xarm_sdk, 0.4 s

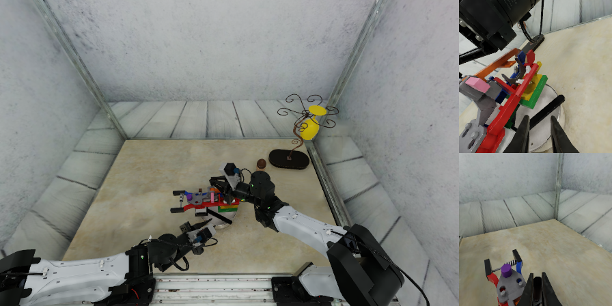R 296 -1 242, 42 90 -8, 90 -43 -2, 9. L 172 8 159, 65 -71 -25, -73 -51 -45, 19. Camera -55 -55 792, 66 -1 -75, -1 -100 0
right.set_servo_cartesian([295.8, -0.7, 241.8, -168.1, -85.1, 52.9])
right.set_gripper_position(75)
left.set_servo_cartesian([172.4, 7.8, 158.7, -119.6, -59.1, -111.6])
left.set_gripper_position(163)

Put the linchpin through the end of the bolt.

right.set_servo_cartesian([295.8, -1.0, 242.7, -171.5, -85.0, 55.9])
right.set_gripper_position(0)
left.set_servo_cartesian([172.4, 7.8, 158.7, -119.7, -59.1, -111.5])
